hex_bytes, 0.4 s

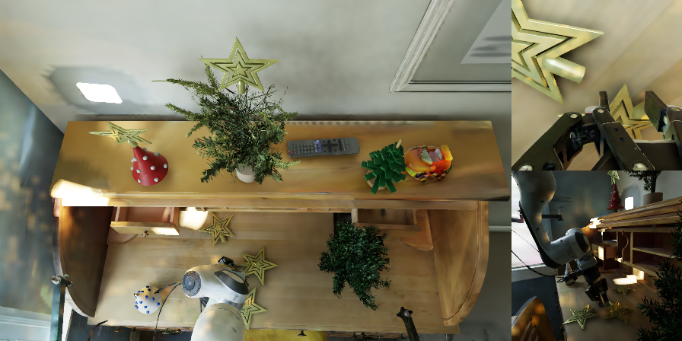R -110 1387 244, 33 92 22, -56 0 83, 36. Camera 1413, -4 91 42, 100 4 0

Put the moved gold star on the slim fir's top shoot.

6978318278529FEA380B7
